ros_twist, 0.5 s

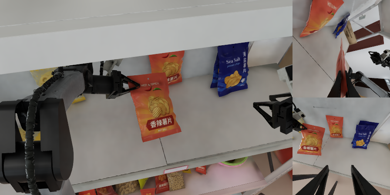R 232 -262 279, 80 30 -51, 35 -94 0, 53. L 392 65 199, 17 -93 -33, -40 -37 84, 9. Camera -63 69 682, 64 -5 -76, -8 -100 0

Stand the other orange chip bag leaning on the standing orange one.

right_twist: {linear: {x: 0.000, y: -0.001, z: 0.000}, angular: {x: 0.00, y: 0.00, z: 0.00}}
right_gripper: {position: 0.054}
left_twist: {linear: {x: 0.026, y: -0.050, z: 0.013}, angular: {x: 0.03, y: -0.66, z: -0.20}}
left_gripper: {position: 0.006}
